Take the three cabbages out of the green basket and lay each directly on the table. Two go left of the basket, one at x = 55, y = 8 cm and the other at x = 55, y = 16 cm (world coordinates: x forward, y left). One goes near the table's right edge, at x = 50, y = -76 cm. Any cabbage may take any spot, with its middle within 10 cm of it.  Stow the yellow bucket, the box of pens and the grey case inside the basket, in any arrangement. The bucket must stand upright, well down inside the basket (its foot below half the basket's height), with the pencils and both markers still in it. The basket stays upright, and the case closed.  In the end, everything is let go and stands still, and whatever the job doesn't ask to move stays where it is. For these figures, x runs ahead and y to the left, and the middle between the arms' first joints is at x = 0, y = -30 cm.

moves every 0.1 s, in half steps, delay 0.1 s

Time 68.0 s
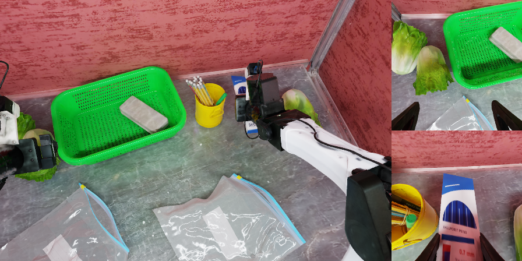C559 R534656373491562578599499513044 L404636320491577563599499515093

R386344467503454496490
R352374464503444496490
R337402468503440496490
R328456474501438496490
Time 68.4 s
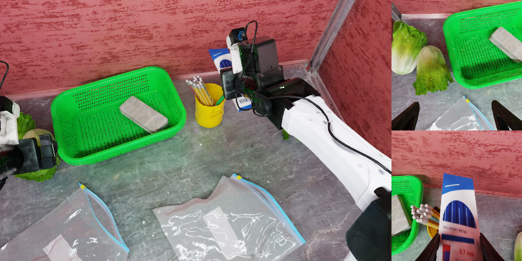C559 R516630373474558577594498534044 L404636320491577563599499515093

R326496476501436494490
R328530476503436496490
R331540479506438499490
R338546488512440504490
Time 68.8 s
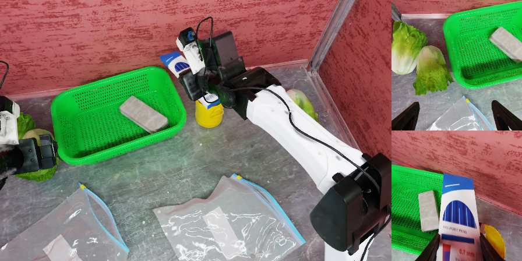C559 R485637371451562562576496565044 L404636320491577563599499515093

R342544501515440508490
R354544513518446511490
R365546519520452513490
R393528513518462513490
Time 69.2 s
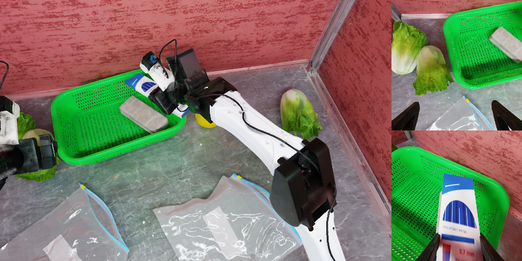C559 R466653373438562548558495581044 L404636320491577563599499515093

R412508506516472513490
R441472499514482512490
R462446496512488512490
R475436494512492512490
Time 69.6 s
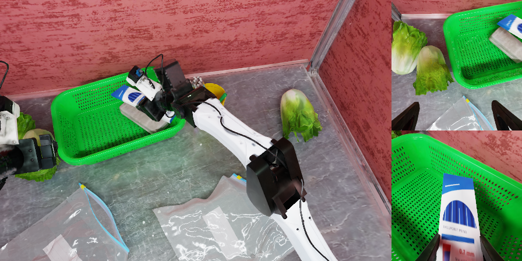C559 R455664376432560542548494587044 L404636320491577563599499515093

R479440495510494512490
R483456493507496509490
R485456493507498507490
R485458495507498507490
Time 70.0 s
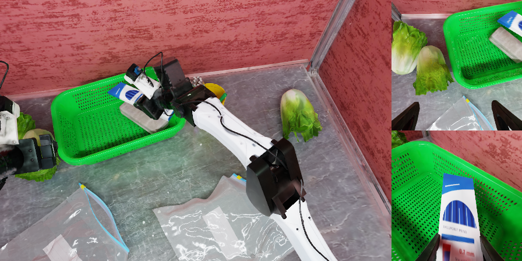C559 R454661376430558541547494588044 L404636320491577563599499515093

R486458496507498507490
R492462499505498507490
R498474500
R502480502
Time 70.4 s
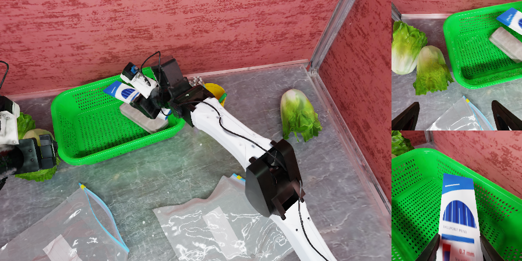C559 R452659375428555541545493589044 L404636320491577563599499515093

R504484503
R504484503
R504490501
R504490501
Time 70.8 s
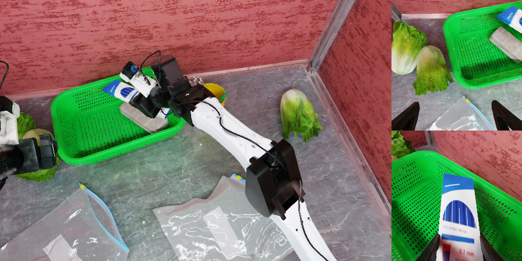C559 R451658375427555541545493589044 L404636320491577563599499515093

R504490501
R504490501
R504492501
R504494501
hold
R502504498
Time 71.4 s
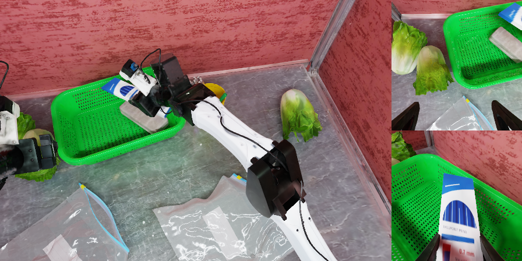C559 R451656375427554542545493589044 L404636320491577563599499515093

R500508498
R500508498
R502508500
R502508500
R500508498
R500508498
R500508500
R489534506500502500490
R474560512
R477586515498504498490
R479614515493508495490
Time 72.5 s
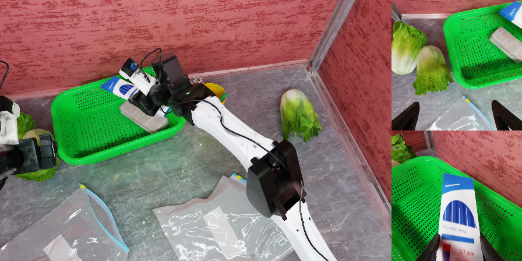C559 R451655376426552543546492588044 L404636320491577563599499515093

R488630510487508490490
R495632507486508488490
R497622504488506488490
R499610504491506491490
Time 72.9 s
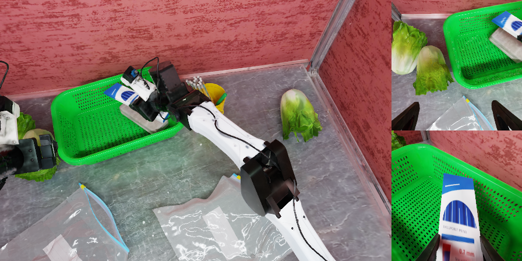C559 R450665377428555542548495588044 L404636320491577563599499515093

R498592502493504493490
R496580501495504493490
R495568503497502493525
R494566501497502493525
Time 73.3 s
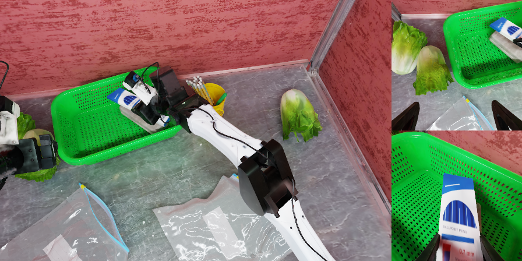C559 R451669377430557542549496587045 L404636320491577563599499515093

R494566501497502493523
R496570499495502493500
R498568498493502493500
R499554496493500493500
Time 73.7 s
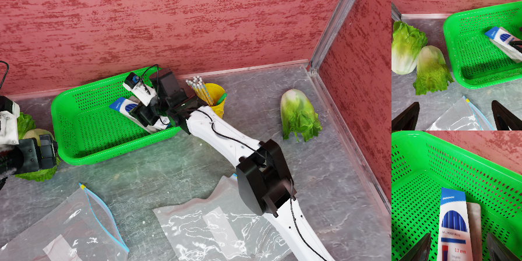C559 R450672377430557543549495587068 L404636320491577563599499515093

R501528496
hold
R500488500
R500490500
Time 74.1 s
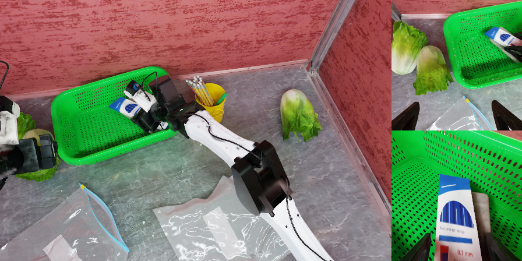C559 R450679377432560542549496587068 L404636320491577563599499515093

R500488500
R500492500
R500496500
R500494500
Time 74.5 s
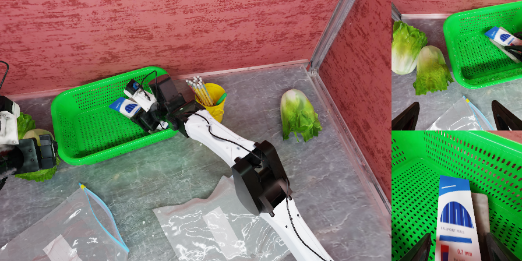C559 R450678377432560542549496587068 L404636320491577563599499515093

R500494500
R500496500
R500496500
R500496500
R500496500
R500496500
R500496500
hold
R502474498502502502500
R507454497
R518426489500506500500
R527396484502510502500
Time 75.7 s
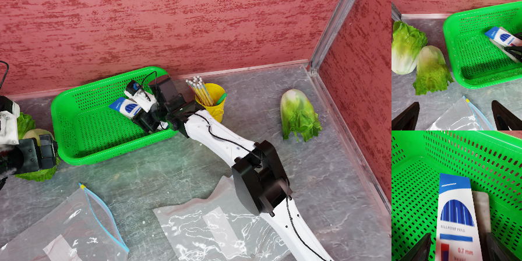C559 R451679376432561541549496587068 L404636320491577563599499515093

R549370473502520502500
R562360467502528502500
R586362455502540502496
R602368448502548502500
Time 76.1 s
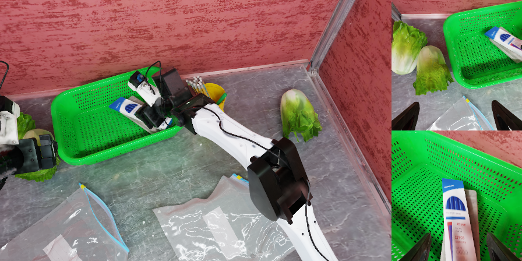C559 R460661370438562547558496581067 L404636320491577563599499515093

R625384443500558502489
R635386453501566504491
R655406470503576507488
R669426485503582505492
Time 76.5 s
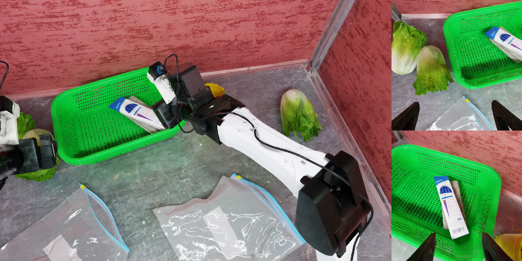C559 R479643360452562562578497563053 L404636320491577563599499515093

R683456511501590504495
R691476535501596504500
R678502577504598503500
R656522600504594503500
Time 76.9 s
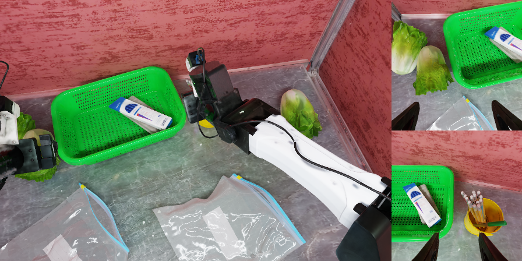C559 R500637361475560576595498532049 L404636320491577563599499515093

R606530598506574501500
R567538588504556501500
R542532551500536498500
R530514527502522498500
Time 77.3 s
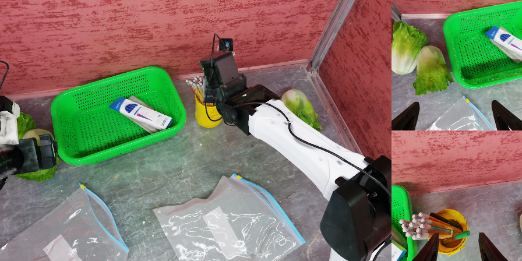C559 R515641375501558581600499499049 L404636320491577563599499515093

R523498510502514500500
R521496507502512500500
R519496507502510498500
R519496509502510498500
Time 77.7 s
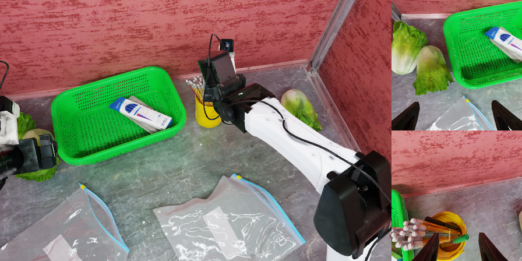C559 R515642376504558581600499495049 L404636320491577563599499515093

R517498507502508498500
R511500506
R508506503
R502506502
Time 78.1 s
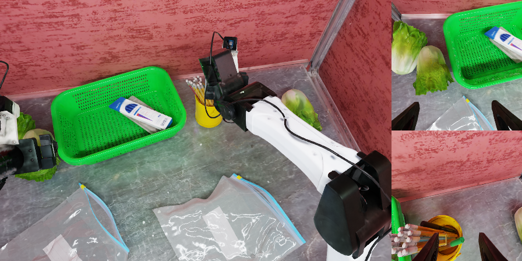C559 R518641377508557582600499491049 L404636320491577563599499515093

R498506502
R498506500
R498506500
hold
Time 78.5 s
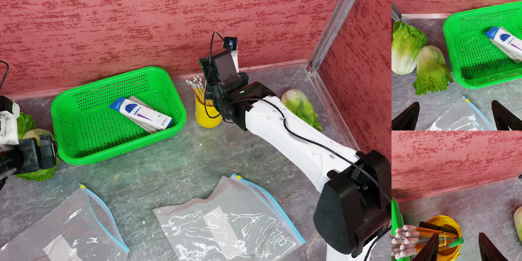C559 R518641377508557582600498491049 L404636320491577563599499515093

hold
R501532508
R501560518498498500500
R502584525498494500500
R504596527498492500500
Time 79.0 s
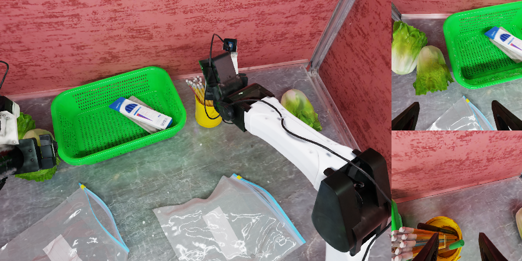C559 R518645378509557582600498491049 L404636320491577563599499515093

R498584524500490502500
R492562525504490503500
R488544522505490505500
R487536518506490503500
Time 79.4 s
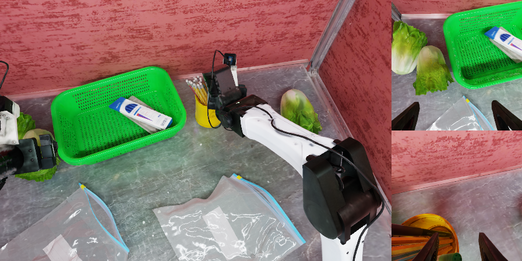C559 R520659382509559580600497491049 L404636320491577563599499515093

R490526511504492503500
R491516507502494502500
R491510503502494502500
R494508501
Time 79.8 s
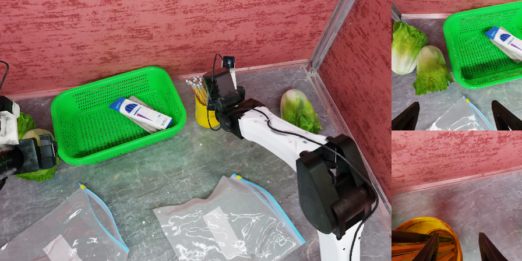C559 R519662384507558581600498493049 L404636320491577563599499515093

R494508499
R494510499
R496510497
R496504499
